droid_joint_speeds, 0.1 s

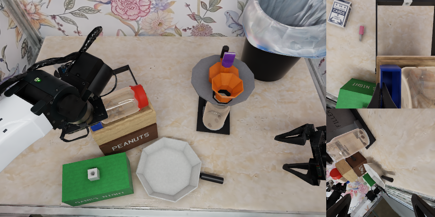R joints -35 85 52 -75 -49 4, 217 -302 121, 27 73 -62, -61 -37 -70, 92. L joints -29 83 78 -70 -20 -52, 282 213 192, 38 20 -90, 44 -90 -1, 3. Camera 3 -1 710, 51 3 -86, 3 -100 -2

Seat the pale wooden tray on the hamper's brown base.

[0.00, 0.00, 0.00, 0.00, 0.00, 0.00, 0.02, 0.04, -0.02, -0.09, 0.06, 0.10, 0.02, 1.00]
